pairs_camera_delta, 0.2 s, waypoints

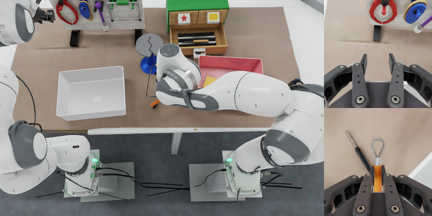R 16 -55 1114, -2 41 91, 57 75 -33, 15. L -490 -370 986, -3 -13 99, 100 -8 2, 44. Camera 1110, -1 -38 -92

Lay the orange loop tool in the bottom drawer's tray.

R: position x=+9 y=-25 z=-31 rotation rx=+1.9 ry=-4.8 rz=-14.8 grip=-15 | L: position x=+0 y=+0 z=+0 grip=-1
